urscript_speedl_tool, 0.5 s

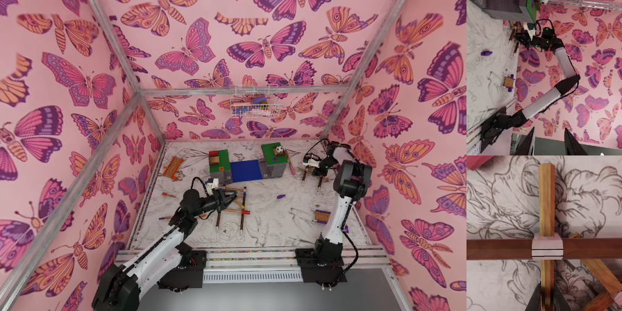R 486 870 569, -20 98 10, 48 0 88, 11. L -3 650 323, 92 6 38, 2 -99 11, 28. Camera 886, -1 77 64, 100 1 0

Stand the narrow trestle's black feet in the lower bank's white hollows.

speedl(in_tool([0.020, 0.000, -0.077, -0.02, 0.01, -0.01]), a=5) # right
rq_move(255) # right
speedl(in_tool([0.000, 0.000, 0.000, 0.00, 0.00, 0.00]), a=5) # left
rq_move(177) # left
